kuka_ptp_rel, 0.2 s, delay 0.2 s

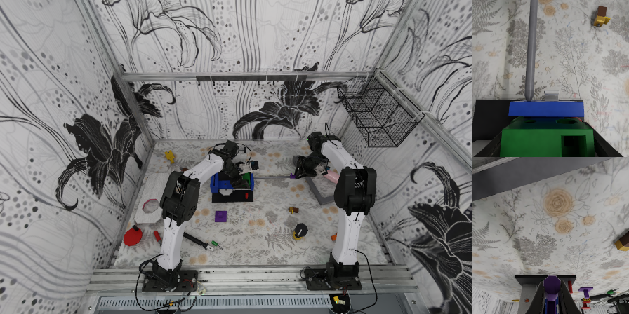R joints 1 124 107 -73 -21 91, 417 -239 98, 0 36 -93, -100 0 0, 16. L joints -27 123 99 -47 35 56, 394 7 95, 1 -61 -79, -100 -1 0, 66. Camera -129 58 895, 64 0 -77, -1 -100 -1

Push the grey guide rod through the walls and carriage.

R: PTP_REL {A1 0.10, A2 -0.10, A3 -0.18, A4 0.07, A5 -0.26, A6 0.07}
R: GRIP(0.0)
L: PTP_REL {A1 -0.04, A2 -0.18, A3 0.02, A4 0.18, A5 0.17, A6 -0.08}
L: GRIP(24.8)
